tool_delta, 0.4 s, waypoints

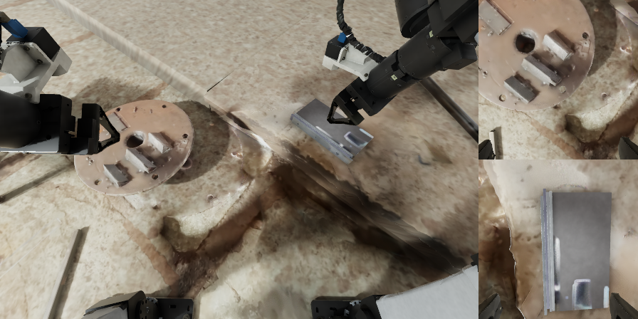R 224 308 300, -16 94 31, 76 -8 65, 86. L -242 241 179, 2 89 45, 100 -1 -3, 93. Camera 538, -1 87 49, 100 1 0

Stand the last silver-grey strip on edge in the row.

done
